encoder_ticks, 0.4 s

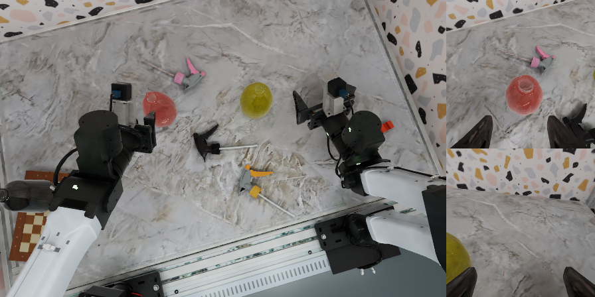R joints 1 86 11 59 -3 -5, 357 -286 96, 96 8 -27, 10 -99 6, 92. L joints -24 86 54 -8 -1 -1, 386 129 156, 70 -30 -64, -39 -92 0, 56. Camera 155 0 764, 17 -4 -98, -27 -96 0
2063,3030,2177,2719,2010,1991,92,1772,3024,2659,1951,2031,2035,56

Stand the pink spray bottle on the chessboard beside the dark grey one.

2063,3030,2177,2719,2010,1991,92,1767,3034,2672,1961,2047,2045,56
